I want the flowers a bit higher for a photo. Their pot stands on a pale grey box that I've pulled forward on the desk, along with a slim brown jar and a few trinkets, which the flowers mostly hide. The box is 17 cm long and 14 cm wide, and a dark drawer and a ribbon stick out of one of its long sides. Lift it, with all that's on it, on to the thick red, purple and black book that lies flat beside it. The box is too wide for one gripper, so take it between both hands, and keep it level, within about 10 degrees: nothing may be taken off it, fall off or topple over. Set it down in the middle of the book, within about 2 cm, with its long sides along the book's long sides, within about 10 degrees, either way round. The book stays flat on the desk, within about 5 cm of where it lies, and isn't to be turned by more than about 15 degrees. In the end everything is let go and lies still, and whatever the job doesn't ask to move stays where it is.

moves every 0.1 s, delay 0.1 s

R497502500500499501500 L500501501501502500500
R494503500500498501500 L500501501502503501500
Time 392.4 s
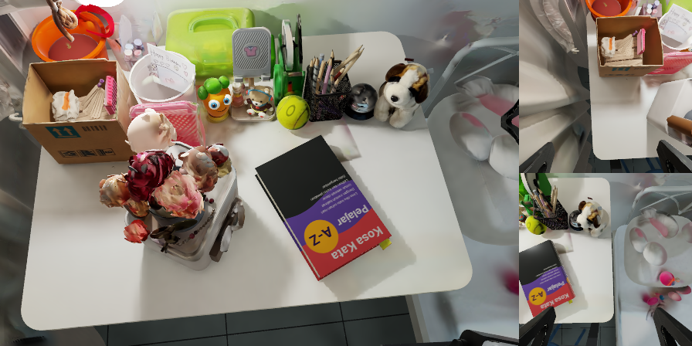C567 R586606312498586551600499505095 L408608305497588548600501504095

R485509499499494503500 L502504503506508501500
R476512498499491505500 L503504505510512502500
R466514497499487507500 L504504508515517503500
R461514496500485509500 L505502513518521504500
R458513496501484510500 L506503518520523505500
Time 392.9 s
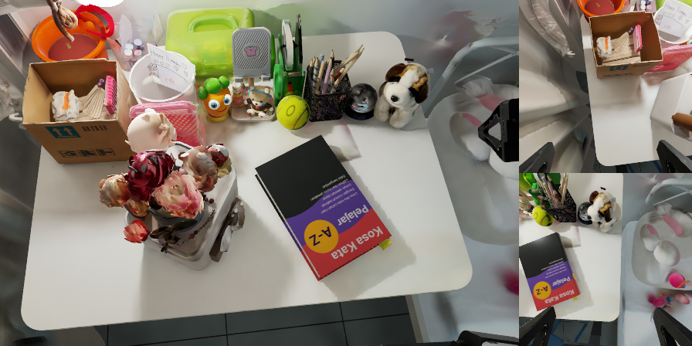C567 R578613311489588546599504515095 L409613304502584554600503493095

R458514496501484511500 L507503522522524506500
R457514496502483511500 L508504524523525506490
R457514496503483512500 L508503524524525506490
R457514496503482512500 L508502524525525507487
R457512496504482512500 L509502524525525507492
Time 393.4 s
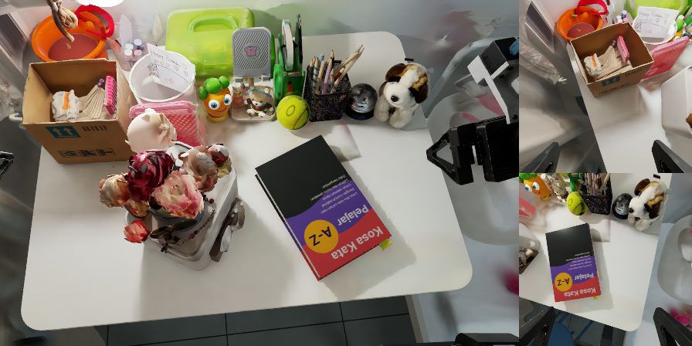C567 R564622309471587540593516533095 L410621309514573567595510469082

R456512497504482512500 L509502523526525508488
R456512496504482513500 L510502522526525508491
R456511496505482514500 L511503520526525508487
R457511495506482514500 L511502518527525508492
R457510495506481514494 L512502516527524508489
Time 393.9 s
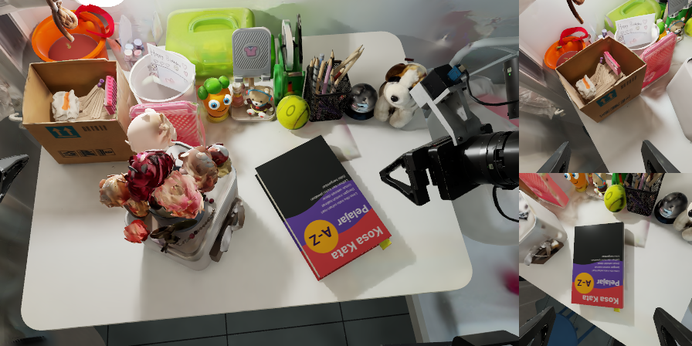C567 R549632307454582533582527550095 L412630315528559576583525450062

R456509495507481515494 L513504515527524508493
R456509496508481515495 L515506513527524509491
R456510495508481516500 L515507511526524509495
R456509495508481516500 L516507508526523509500
R456509495509481517500 L517507506527523509500
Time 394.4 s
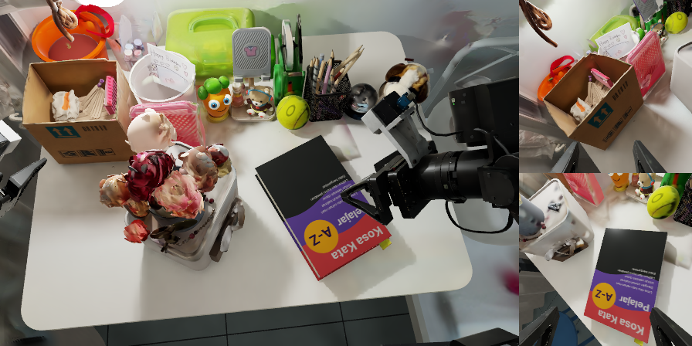C567 R535640304437573525566535566088 L416638318544543579567544440051

R456510495509480517500 L519508503527523509500
R456510495510480518500 L520509501526523509500
R456508494511480518500 L522508499527523509500
R456507493513480519500 L524508498527523509500
R459505493513480519500 L525508496526522509500
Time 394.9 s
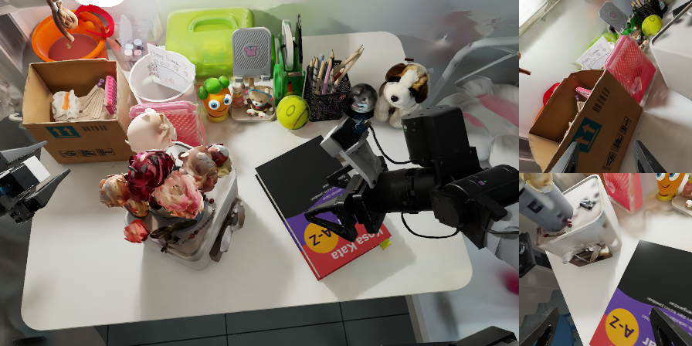C567 R520650301422560514545539580088 L422648319559528575548563439051

R463502494513482518500 L524504496524520509500
R468498495513484516500 L522502495522517508500
R478493497511488513500 L515497496516513506500
R482492496510490511500 L514499496513511504500
R484494495508491510500 L513499496511510503500
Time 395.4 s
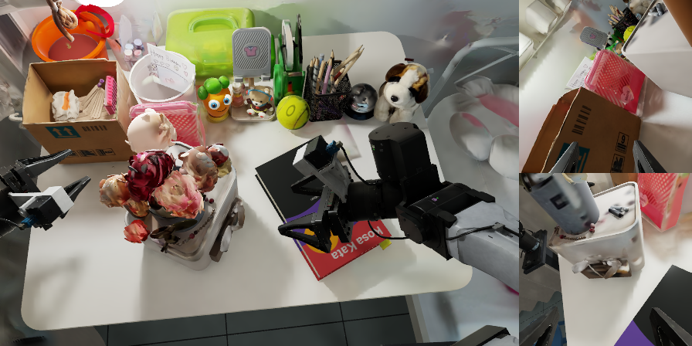C567 R511653300412548508527535589088 L428651318569520570532578446051

R484499492506490509500 L514503495509509503500
R486500492505491508500 L513504494508508502500
R487499493505492507500 L512503494507508502500
R489497493504493506500 L510503495506507501500
R489498493504493506500 L510502495505507501500
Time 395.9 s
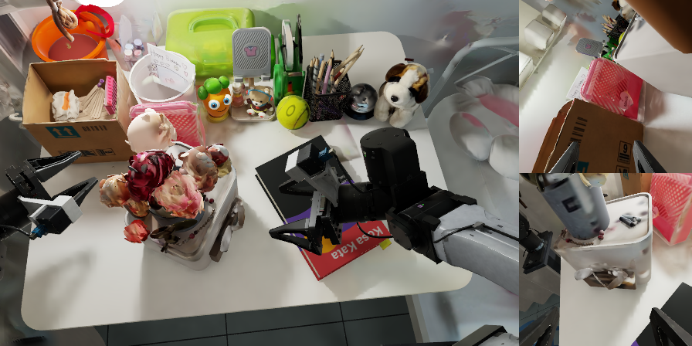C567 R506654299409542505519531593088 L431652318573517567525583451051

R490500493503493506500 L510503494505507501500
R492501493502493505500 L510503494504507500500
R494499493501494504500 L508503494503506500500
R496497494501495503500 L507502495502505499500
R496496493501496503500 L506501495501504499500
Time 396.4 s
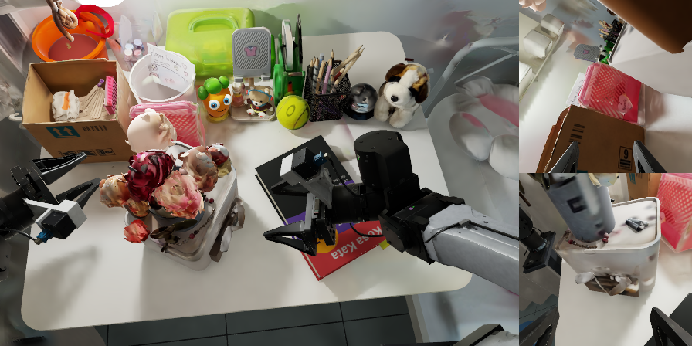C567 R504655299408539503515529594088 L432653318575515565522586454051

R497497493501496503500 L506501495500503498500
R497497493500496502500 L506501495500503498500
R498498495500497502500 L505501495499503498500
R499499496 L504501496499503498500
R499500498 L503501497
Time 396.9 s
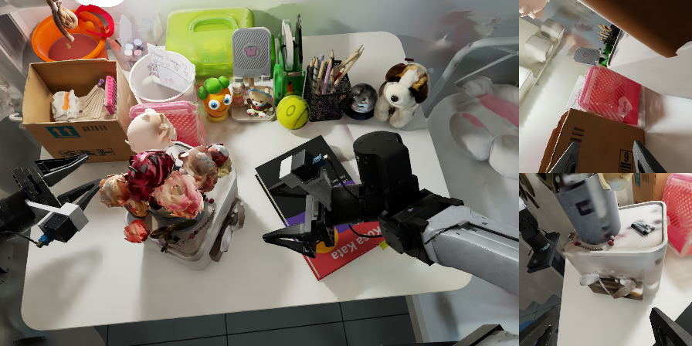C567 R504654297407536501512529595088 L433653317576514563521587455051

L502501498
hold
hold
hold
hold
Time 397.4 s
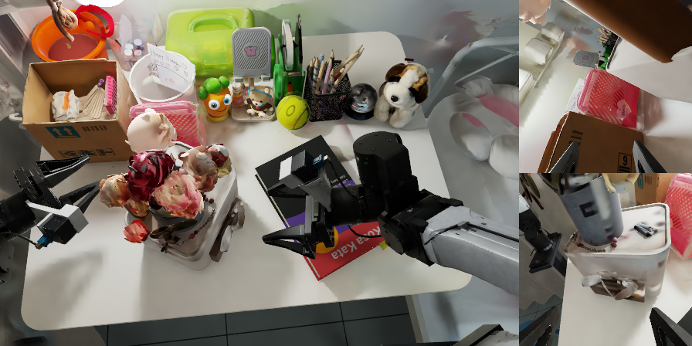C567 R503654297407536500511529595088 L434653316577514562522586454051

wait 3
R496503500501498501500 L504506496502503499500
R491506499502496502500 L508512491504507499500
R485509497505495504500 L516516491509510502500
R482508497507494506500 L523513494515512506500
R480506497509494508500 L527509497521511510500
R479504500509495509500 L527508499523509511500
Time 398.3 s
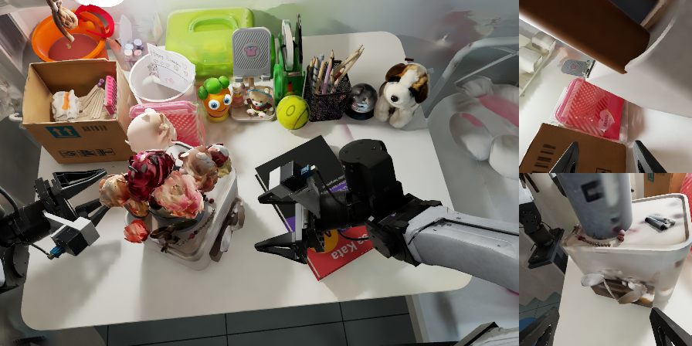C567 R498660295406534495504526596088 L442661313584512553517587454051

R480501500508495508500 L523508499522507511500
R482499501507496508500 L519507501521504511500
R484496504505498506500 L513503503518501509500
R484495507503499505500 L510502503514498506500
R485490510504500504500 L509499499509500503500
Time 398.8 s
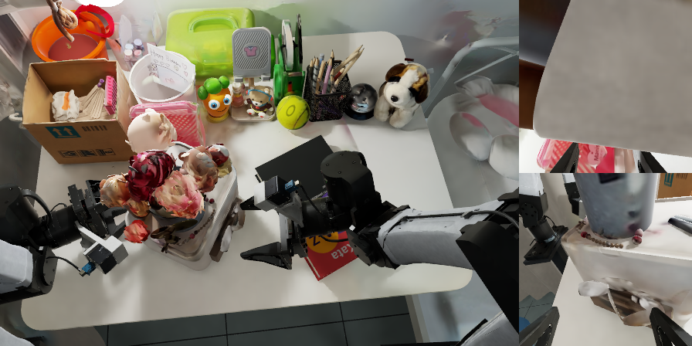C567 R493665293405529491497520598088 L450666310588511546506594467051

R485485514505501505500 L512498493504503501500
R491484518507504506500 L516498485500507499500
R495485522509507507500 L519499479498510498500
R497485523511508510500 L521499477497511499500
R499484522513508512500 L522499477497512499500
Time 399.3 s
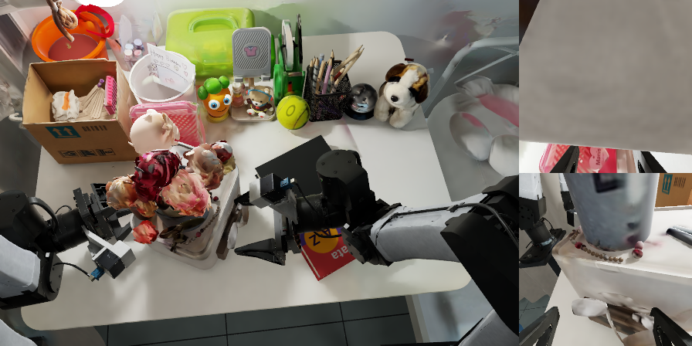C567 R491664297404526495499516599088 L453666309588511546504595469051

R500484516513506513500 L521498479498511500500
R500484512512504514500 L519498483499509501500
R500486510510503513500 L518498484499508501500
R500488509508503513500 L517497487500507501500
R498491506506502510500 L515497489501507501500
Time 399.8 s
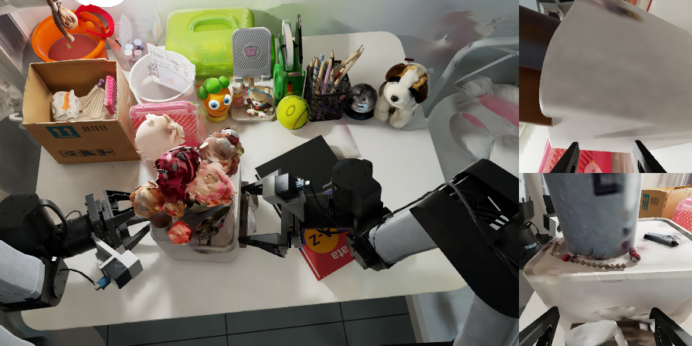C567 R493665300401515503504507600088 L458666305590514541501594467051

R497493506504501508500 L515496489501508500500
R496492506503501505500 L511497492501506500500
R496493505502501503500 L507497496502504500500
R496493505 L507497495502504500500
R498494507501502501500 L505498497502502501500
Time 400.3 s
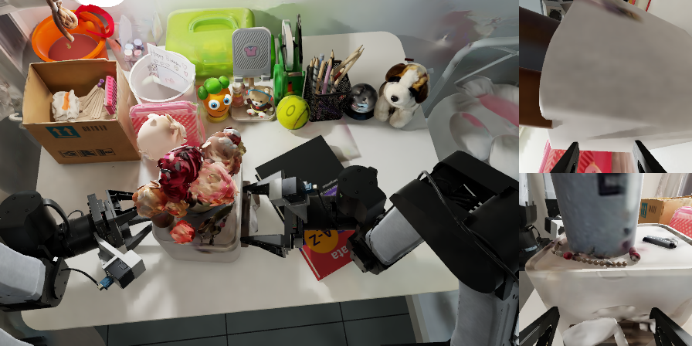C567 R494665301401511503503505600088 L458666305590515541500594467051

R500495509 L502498499502500501500
R502496511500503500500 L500498501503498502500
R505496511500502500500 L498498500503498501500
R506496510500500500500 L495498500503497501500
R507495510 L494497502503497501500
R504495509 L494497503503498501500
R501494507 L496496503503498501500
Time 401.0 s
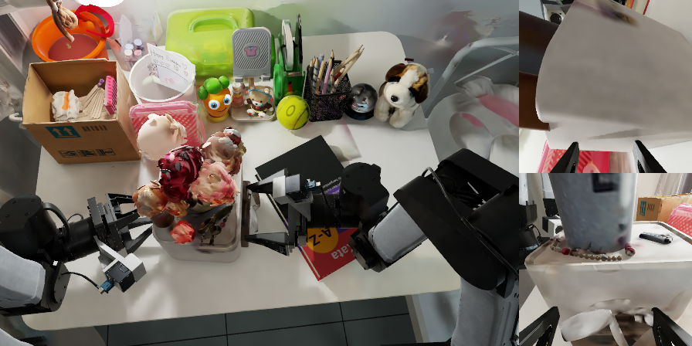C567 R495665301401511502503506600088 L458666304589515542500594466051

R500494507 L496496503504498501500
R500494507 L497496503504499501500
R500493508 L497496504504499501500
R500494507 L497496504504499501500
R500494505 L498496503504499501500
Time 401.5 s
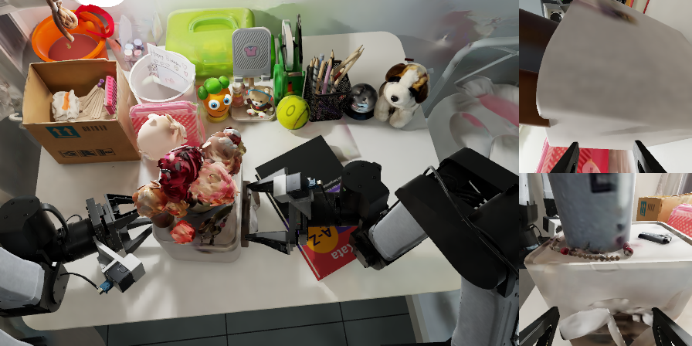C567 R495665302401511502502506600088 L458666304589515543500594467051

R500496503 L499496503503499501500
R500498502 L499498502
L499499502
hold
hold
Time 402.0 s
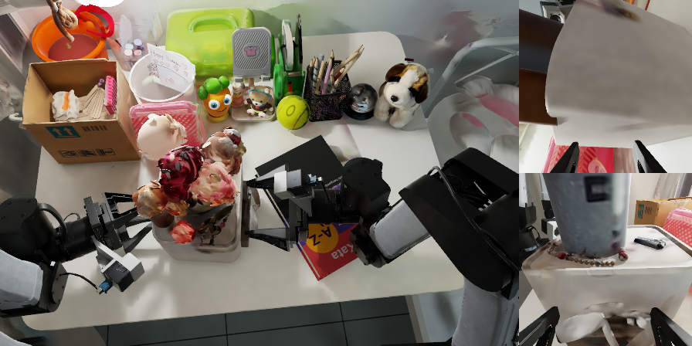C567 R495664303401511502503505600088 L457665304589514543499595469051

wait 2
R497500501500499500500 L503502500500498500500
R495499502500498500500 L506504499500497500500
R492499501500497501500 L509504497499499500500
R492501497 L511503493498501499500
R490501492500496500500 L513499489498505498500
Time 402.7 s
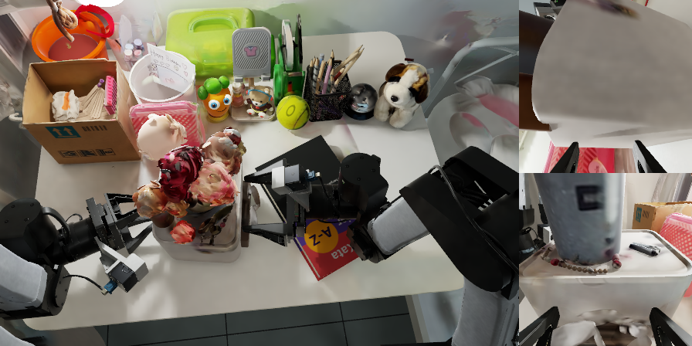C567 R494662305400509502503503600088 L458665304588514545499596472051

R489502489500495500500 L516498483498510497500
R485499486501494501500 L521496476498515495500
R482496484502492502500 L526494469498520494500
R479492482504491503500 L529491464500524494500
R476487480506490504500 L532488459500528493500
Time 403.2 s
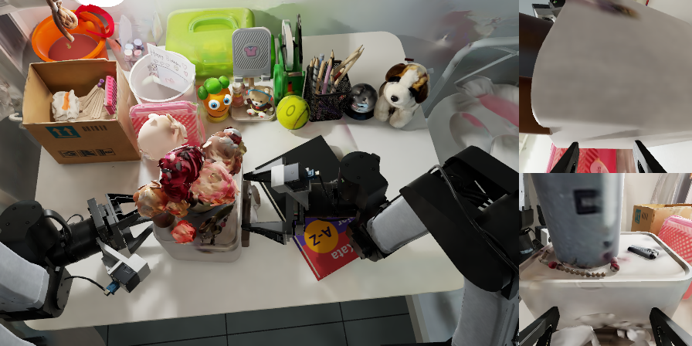C567 R494662305400509503503503600088 L459665304588514546499596473051

R476482481508490506500 L532486459501528493500
R476476481509490507500 L532484459502529493500
R476469481510490507500 L532477460502529493500
R476461481511490507500 L532470461503529493500
R477456481511490507500 L533464461503529493500
R478454481512490507500 L534461462505529493500
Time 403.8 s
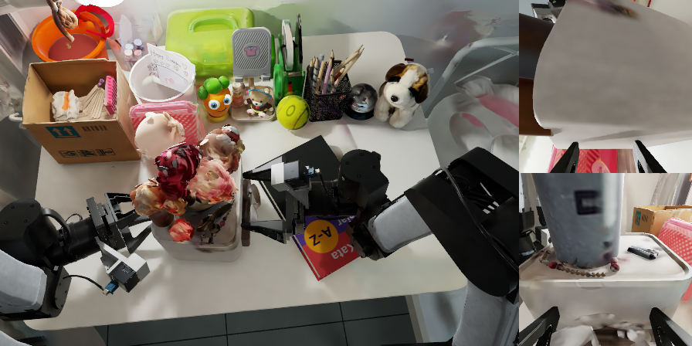C567 R494659305400509502503503600088 L459662304588514546499596472051

R480458481512489506500 L535463463505530493500
R482462480511489505500 L537465464504530494500
R484464480510489505500 L538465464504530494500
R485464480510488505500 L539464464505530494500
R486465479511488504500 L540465465506530494500
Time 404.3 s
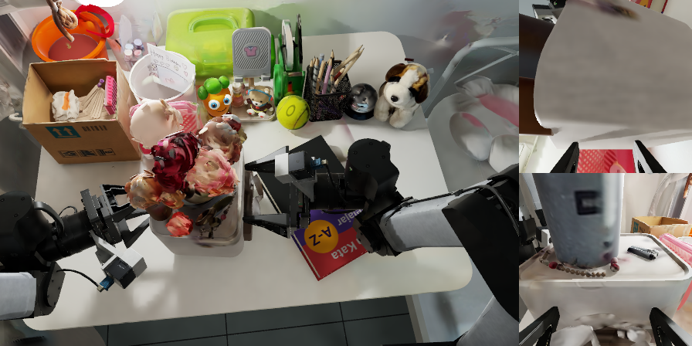C567 R495651305400509502503501600088 L460655305588513545499596473051

R488467480510488504500 L541465466507529494500
R489468480511488503500 L542465467508529494500
R490469479511487503500 L542465468509529494500
R491470480511487503500 L543467469509529494500
R492470480511487503500 L544467471510529494500
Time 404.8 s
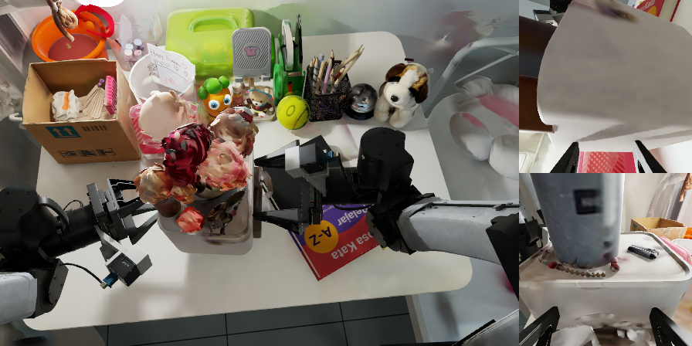C567 R500647306401513502503502600087 L465651305590512541500596473051

R493472480512486503500 L545468471511528494500
R494472480512485503500 L546467472512528494500
R495474480512485503500 L547468473512527494500
R496475479512484503500 L547468474513527493500
R497475479512484503500 L548468474513527493500
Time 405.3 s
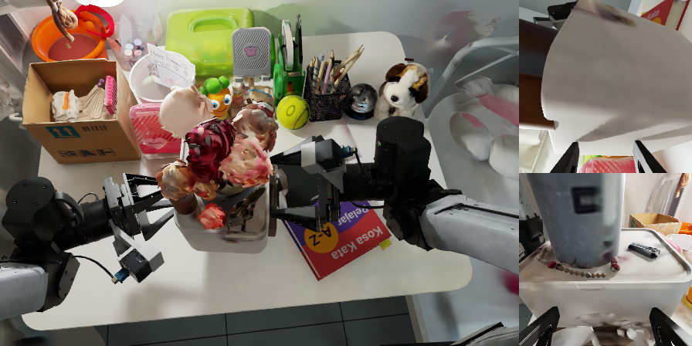C567 R506646306402517503503502600087 L471650305593511536499596472051

R498475478511483504500 L549468474514527493500
R498474477511482505500 L549467474514526493500
R499474476510481505500 L549467475514526492500
R498473475509481506500 L549467475514525492500
R498472474509481507500 L549466475514525491500
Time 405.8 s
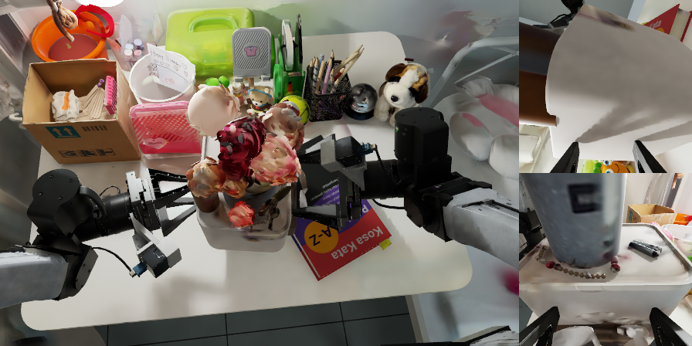C567 R515647307403524503504502600087 L480650306595510529499596472051

R498473474507481508500 L549465474514524491500
R498473474506480510500 L549465474514524491500
R497474476505481511500 L549464475514523491500
R497474476504482512500 L549464475515523490500
R496474477502483513500 L549464476514523490500
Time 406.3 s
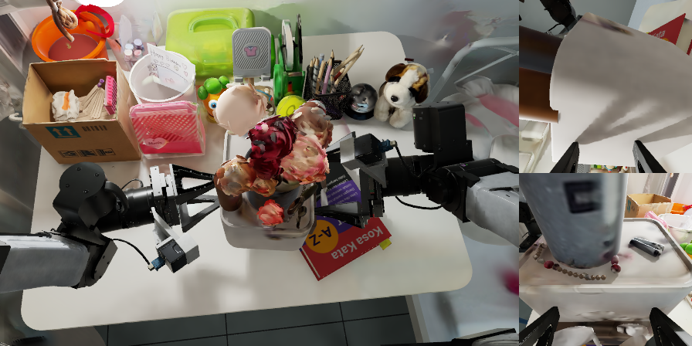C567 R523647307405530503504502600087 L488650307597508523498596472051

R496473478501484514500 L549464476514522490500
R495471479501485515500 L548463476514521490500
R494471480500485516500 L548463475514521490500
R493470481499487516500 L548464476513520490500
R493470482498488517500 L548465476513520490500
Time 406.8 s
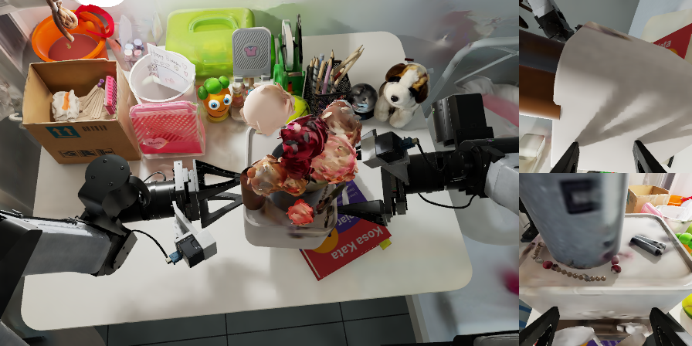C567 R531647308406535503503501600087 L496650307599506515498596472051

R492470482497490517500 L548466476513519490500
R492471484496491517500 L548467476512519490500
R491472485495492516500 L548467476511518490500
R490472485494493516500 L548467475511518490500
R490473486494494516500 L548467475512517489500
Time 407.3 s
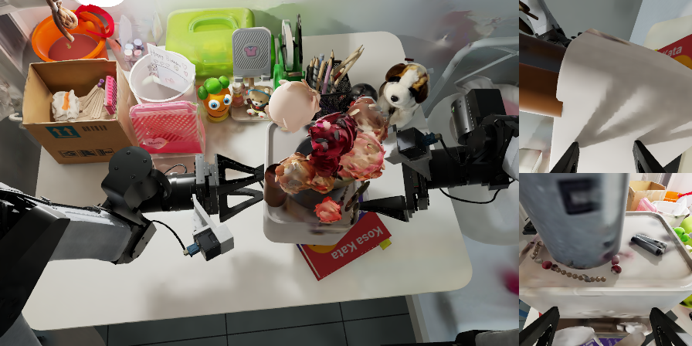C567 R539646309408538503503499600087 L504649308600503509499596474051

R490475488494496516500 L549467475512517489500
R486484489494496518500 L545474476513516489500
R482492489494496519500 L541479476513514489500
R475494488493495520500 L535484475512513490500
R471493486491495521500 L531487475511512491500
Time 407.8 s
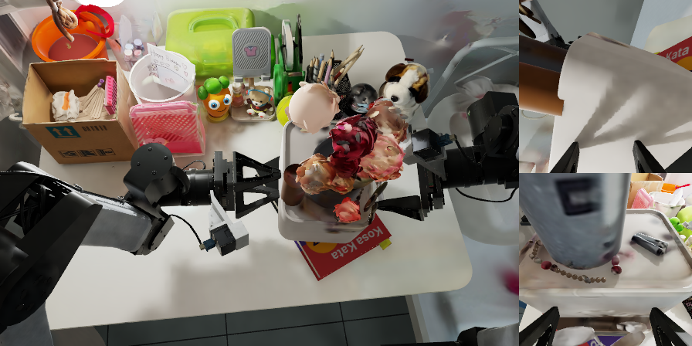C567 R544649310409541504504498600087 L509653309600502505499597474051

R471487484491495519500 L530485475508511493500
R471482483491495518500 L530484474506511494500
R472482482491495516500 L529486474503511496500
R473486482490495515500 L529492474501511497500
R475491481490495512500 L527498475499510499500
R477495481490495510500 L525504476496510501500
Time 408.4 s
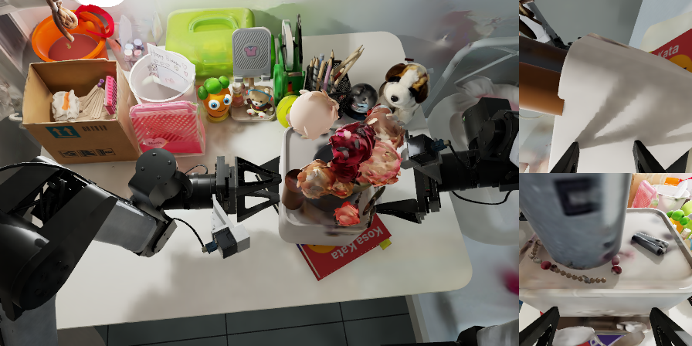C567 R544652310409542504504499600087 L509656309600502505499596474051

R482500482490495507500 L521508480495508502500
R486505483491496503500 L517513483493507503500
R491508485491497501500 L512514487493505503500
R495510486491498500500 L507515491493503503500
R495510486492498500500 L508515490493503503500
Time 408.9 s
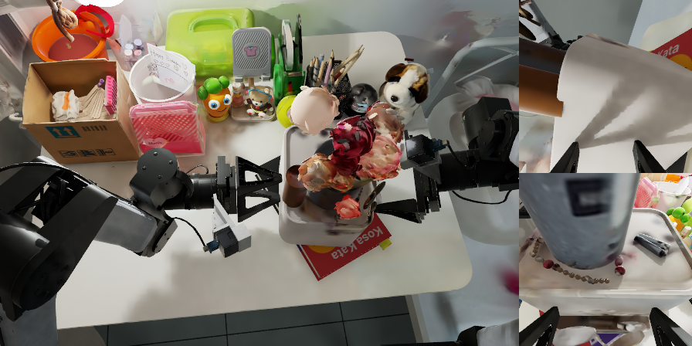C567 R544653310410543504503498600087 L510656309600503505499596472051

R499510487492498499500 L504513493494502502500
R502509489493499499500 L500512495494501502500
R504508491493500499500 L498512497495501502500
R502506491492500500500 L498512497495501502500
R505502491492500501500 L494507497496501501500
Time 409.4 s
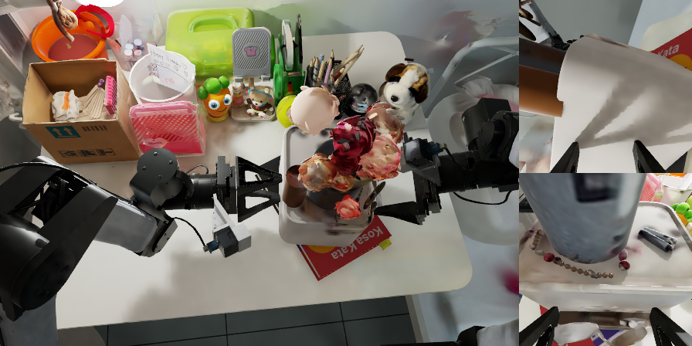C567 R545654309411546504503497600087 L510656309600503505499596472051

R508497490492500503500 L490502496497502501500
R506497491492500503500 L491503496497502501500
R502499491492499503500 L494501495497502500500
R498502490491499503500 L499500494
R497503490491499503500 L500500493
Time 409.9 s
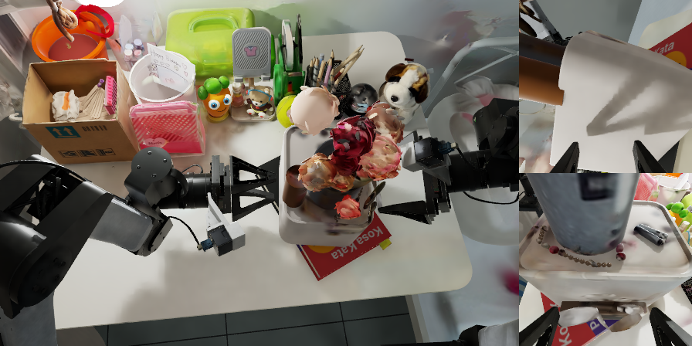C567 R548653309411546504503497600087 L507657310600503505498596471051

R497503491491499503500 L500500494
R497503492491499503500 L500500494
R497502493493500502500 L500499495
R498499495495500502500 L500499497
R498498497 L500498498
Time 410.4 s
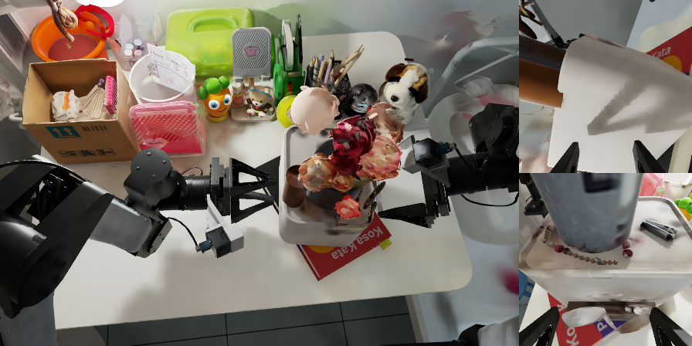C567 R548654308411545501502503600087 L507657309600503504498595469051

R498498498
R499499500
hold
hold
R499499501
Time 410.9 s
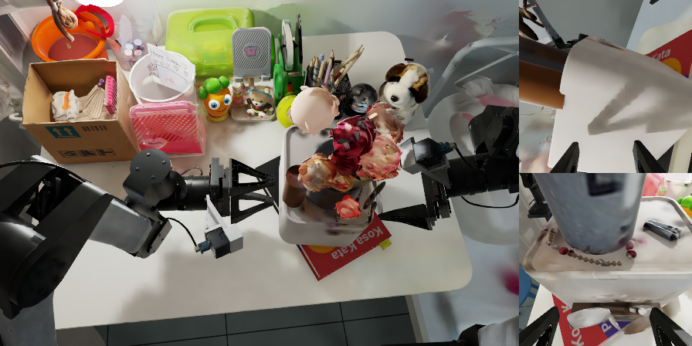C567 R548654307411545500502505600087 L507657309600503503498595469051

R499499501
hold
hold
hold
hold
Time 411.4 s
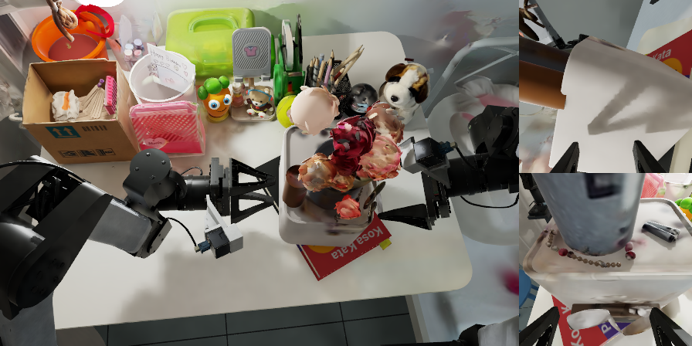C567 R548654307410544500503505600087 L507657309600503503498595469051

R506497504504501501494
R511494507506501502494 L501500499
R511494510508501503475 L501500499500499501484
R508495510508501504478 L501499499501499501484
R502498507508500505466 L501499500501499501478
R499499508508500505477 L502501500500499501487
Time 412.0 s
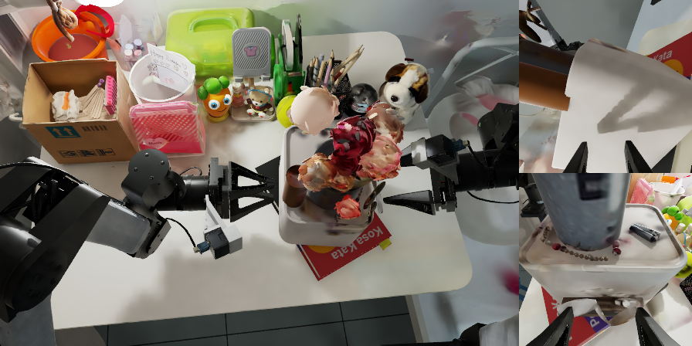C567 R550652310409540505504497600050 L507655308600502503499595470029

R496501509509501505465 L502504499499499502481
R494503511510501504477 L502504498499499502488
R488507510511501504473 L502503498500499502484
R484510509510501504484 L502503499500499502490
R482508506507500504500 L507504500
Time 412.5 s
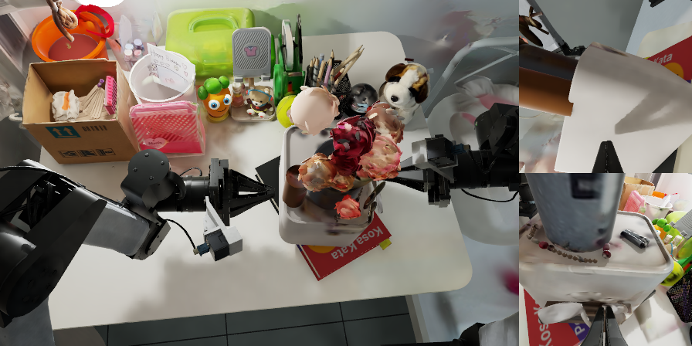C567 R548654313406534509505487599000 L507655307600503503498595470000

R483502506505500503500 L511504501
R488496505504500503500 L511504501
R491494501502500503500 L510502502501499500500
R491492499501499503500 L509498501502498500500
R488492498499497505500 L510496498504497499500
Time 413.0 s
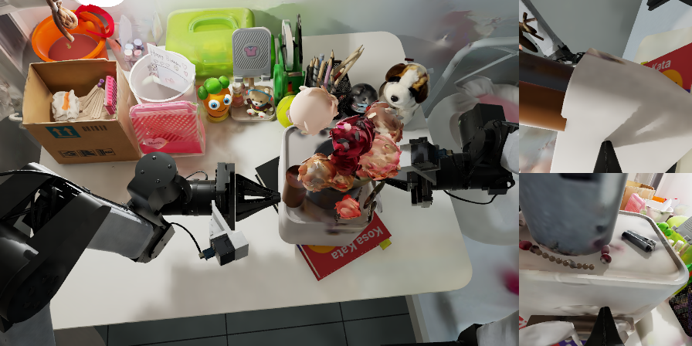C567 R544656314406532510505485599000 L509655305600504502497595469000

R487492499497496505500 L511495497504495499500
R486492501495495505500 L512495495504492500500
R486493502493494505500 L514495494504491500500
R485494501491494505500 L515495494504491500500
R484496499490493505500 L515496495504491500500
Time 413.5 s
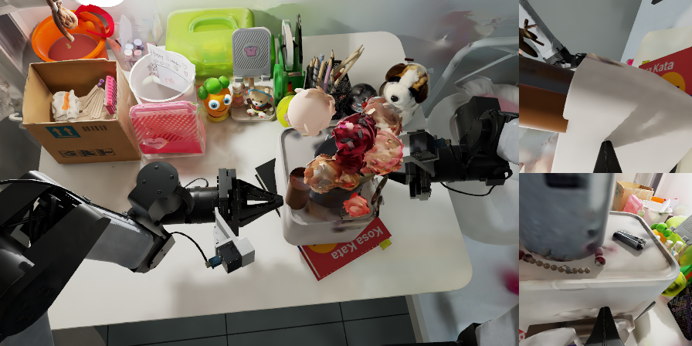C567 R544655318405531507504489599000 L511655303599505509498595470000

R483496497490493504500 L515496494503491500500
R482497496490493504500 L516496494503492500500
R482498494490493503500 L516496494503493500500
R483499493490494503500 L516496496503495500500
R484499491490495502500 L514497498503496500500
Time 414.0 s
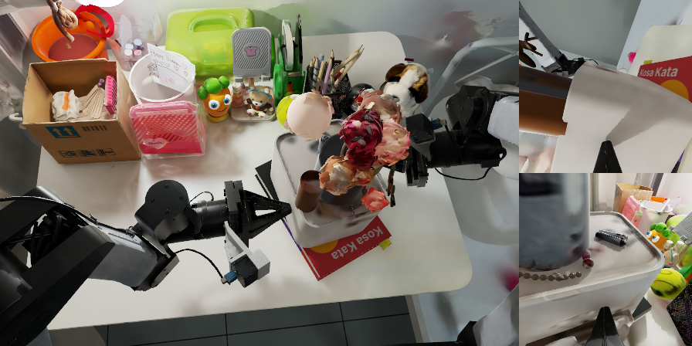C567 R543655323404529502500494600000 L514655300598506517499595470000

R488500490493496501500 L509499501502497500500
R492501490495497500500 L505501502501498501500
R498500494497498500500 L500502498501500501500
R503499499498498499500 L496503493500501502500
R511496503502501498500 L489498495501500501500
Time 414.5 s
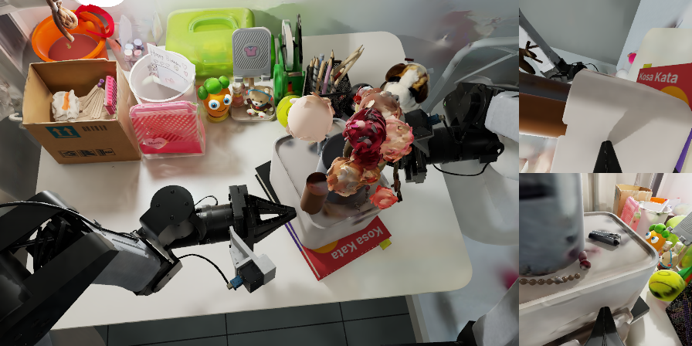C567 R542655323404529501499494600000 L515655298598507517499595470000

R519493506506504496500 L483494499502498500500
R528490508510507494514 L477489503504496499514
R533486510513509492514 L473487506504495498514
R525487507512506492511 L481490504504497499512
R521490505512505491540 L484489502505498498540
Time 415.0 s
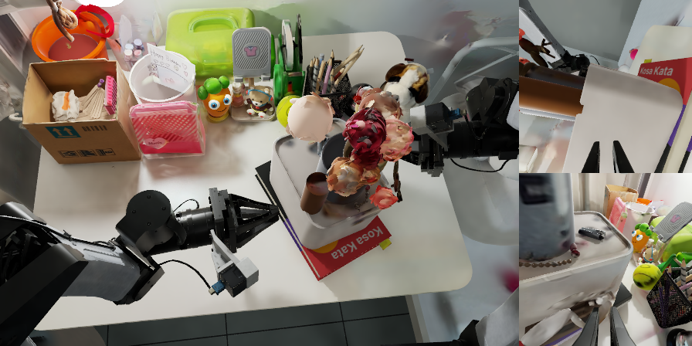C567 R551650327405530513508485598013 L506651298597505522501596471014

R519494504509505491540 L486491501504498499540
R520495504509505491522 L483493501504498499522
R519495503508505491500 L486492502504498499500
R516497502507504492540 L489494501504499499540
R513499501505504493540 L491496500503499499540
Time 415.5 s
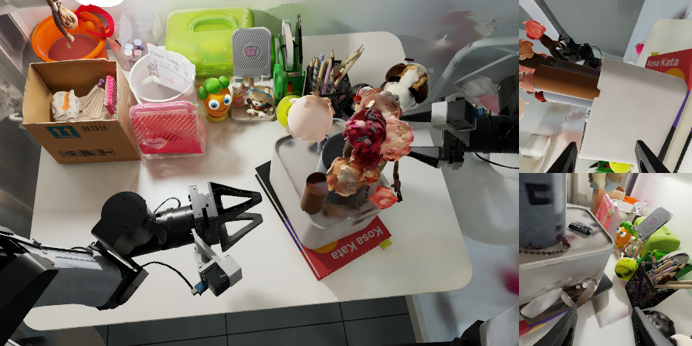C567 R557647330408533521513474596072 L501648299597503525503596474073

R512499501504504493522 L492496500503499499522
R512499500504504493500 L492496500503499499500
R512498501504504493500 L493495501504499499500
R511498500504504494500 L492495501504499500500
R510499500503503494500 L494496501503499500500
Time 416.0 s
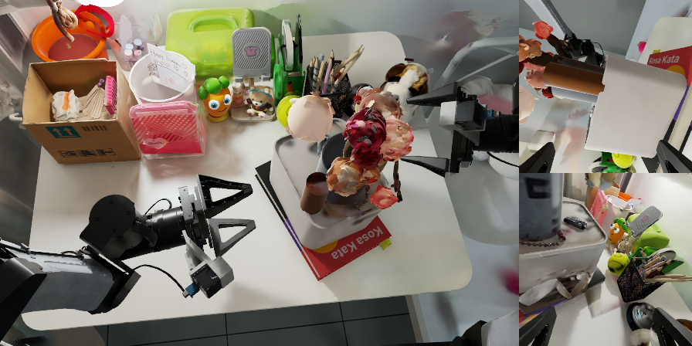C567 R561645331410535526515469594094 L498647298596502526505597476094

R507501499502502495500 L496498501
R505501499501501495500 L498502501
R504501499501501495500 L499503501
R504501499501501495500 L499503501
R504501499501501495500 L499503501
R504501499501501495500 L499503501
